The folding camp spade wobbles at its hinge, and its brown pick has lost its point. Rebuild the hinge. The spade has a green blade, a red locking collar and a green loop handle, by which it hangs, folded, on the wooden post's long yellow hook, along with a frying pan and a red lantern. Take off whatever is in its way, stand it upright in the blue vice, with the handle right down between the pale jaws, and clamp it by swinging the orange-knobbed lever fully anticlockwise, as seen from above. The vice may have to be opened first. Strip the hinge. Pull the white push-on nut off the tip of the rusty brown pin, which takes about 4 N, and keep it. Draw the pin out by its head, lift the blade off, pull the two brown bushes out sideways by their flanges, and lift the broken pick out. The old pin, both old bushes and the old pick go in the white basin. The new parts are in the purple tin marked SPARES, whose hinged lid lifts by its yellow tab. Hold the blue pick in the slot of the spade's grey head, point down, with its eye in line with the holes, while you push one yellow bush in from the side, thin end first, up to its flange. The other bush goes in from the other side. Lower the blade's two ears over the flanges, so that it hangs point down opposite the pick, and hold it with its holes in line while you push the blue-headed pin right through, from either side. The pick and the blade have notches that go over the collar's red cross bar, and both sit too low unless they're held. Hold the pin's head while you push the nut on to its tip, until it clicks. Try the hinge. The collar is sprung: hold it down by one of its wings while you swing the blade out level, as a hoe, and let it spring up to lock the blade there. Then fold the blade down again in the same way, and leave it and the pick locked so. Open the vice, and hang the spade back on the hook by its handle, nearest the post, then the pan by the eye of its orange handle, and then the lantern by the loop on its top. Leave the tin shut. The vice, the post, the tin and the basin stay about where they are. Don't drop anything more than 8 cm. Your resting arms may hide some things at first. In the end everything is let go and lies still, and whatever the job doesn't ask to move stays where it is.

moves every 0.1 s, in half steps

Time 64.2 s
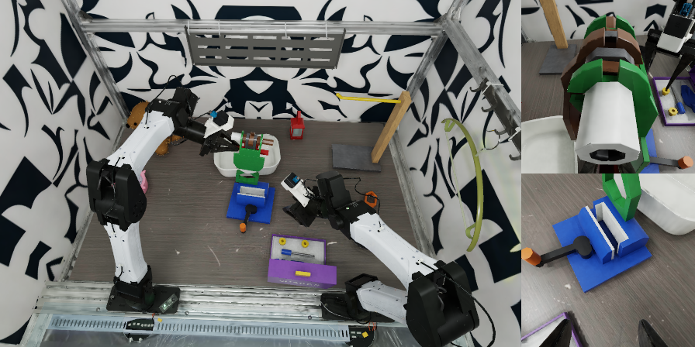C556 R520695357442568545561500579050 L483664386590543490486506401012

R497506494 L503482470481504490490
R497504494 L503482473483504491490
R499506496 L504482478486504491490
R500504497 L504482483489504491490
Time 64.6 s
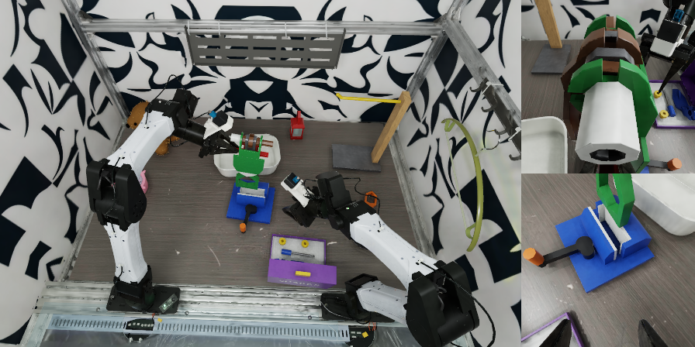C556 R520695356441568544560501580050 L482664384590541487485501401012

R500506497 L503484489493502493490
R501506499 L503488494497502494490
R501504499 L501492499
L501494501
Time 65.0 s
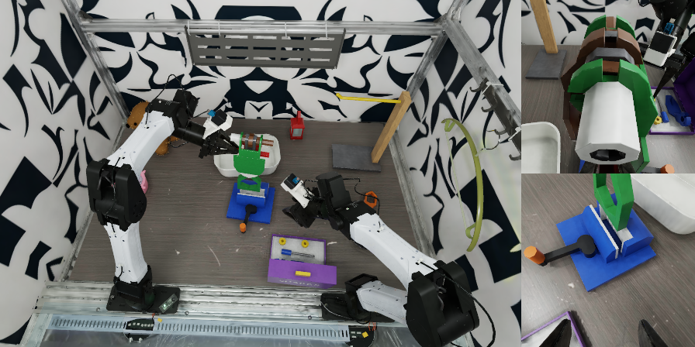C556 R520696356441568543560501580050 L483662383591538485484498401012

L501496501
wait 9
L504500502
L508504503503498500490
L511508498
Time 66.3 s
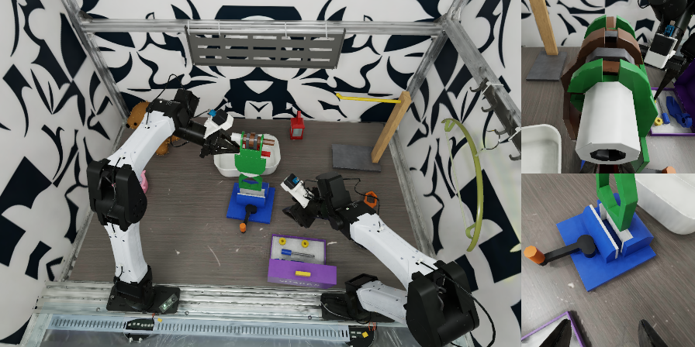C556 R520696356441568543560501580050 L484662383592537485484499401012

L510512493
L505520493
L500524497
L499526501
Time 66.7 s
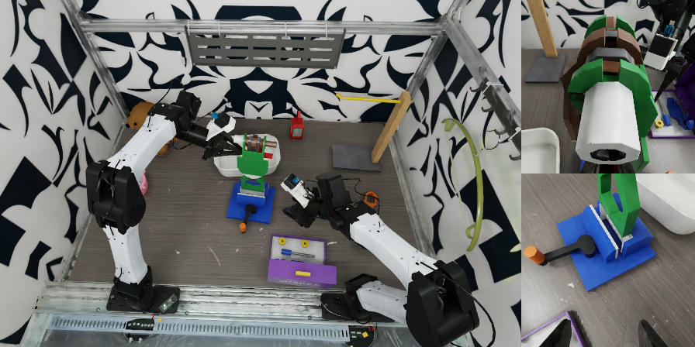C556 R520696356441568543560501580050 L485663382592537485484499401012

L496528501
L497526500
L496526498
L496520498
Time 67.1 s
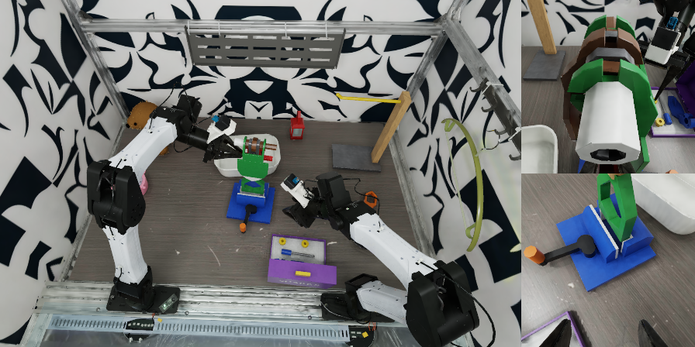C556 R520696356441568543560501580050 L485666382592537485484499401012

L497514500
L497510500
L497510500
L497510500
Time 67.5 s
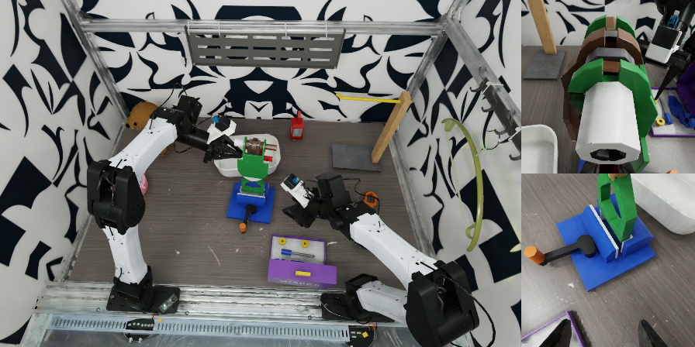C556 R520696356441568543560501580050 L485666382592537485484499401012

L497510500
L497510500
L496510501
L497510503
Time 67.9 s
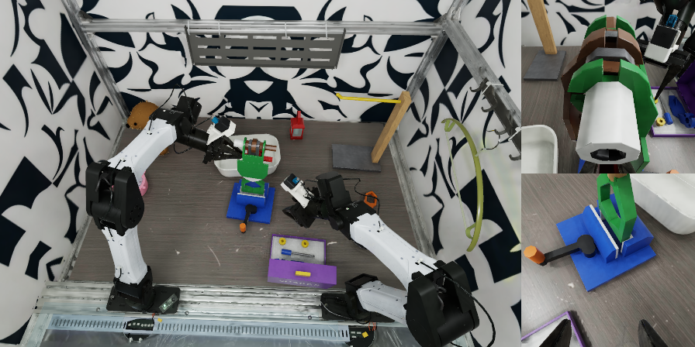C556 R520696356441568543560501580050 L485666381592536485484500401012

L497510503
L497508503
L497508503
L497506503
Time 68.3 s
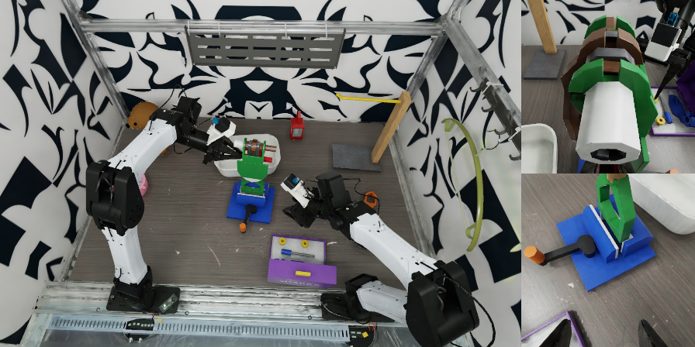C556 R520696356441568543560501580050 L485667381592537485485499401012

L499504501
L499504501
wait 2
L496514501500500500490
L494524503502500496490
L492534500503500494490
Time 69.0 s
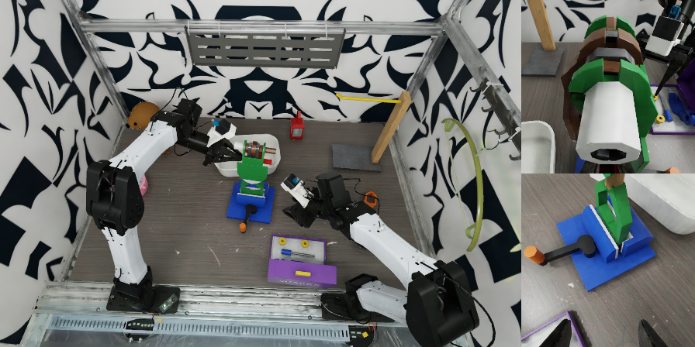C556 R520696356441568543560501580050 L485670381592537485485499401012

L490530501505500493490
L490516501506500492490
L490506501505500493490
L489502499503500492490
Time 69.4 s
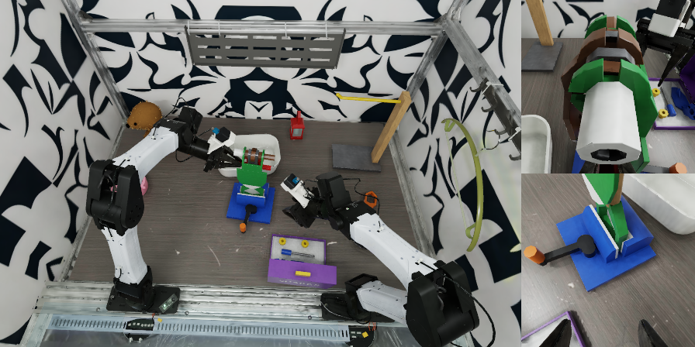C556 R520696356441568543560501580050 L485676380592537485484499401012

L489500499503500492490
L489502499502500493490
L490506498502500493490
L492506500
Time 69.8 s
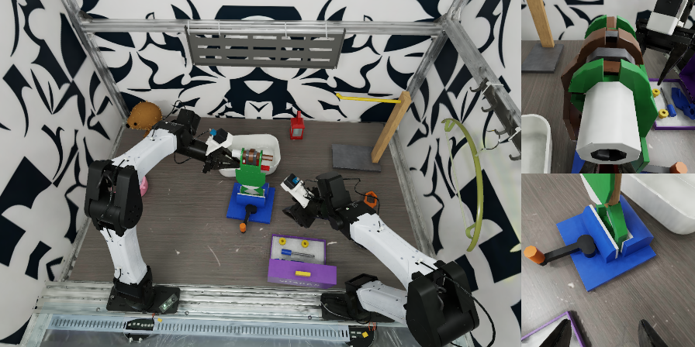C556 R520696356441568543560501580050 L483676380593534486485500401012

L494504500
L497504500
L497504500
L497504500
L497502500
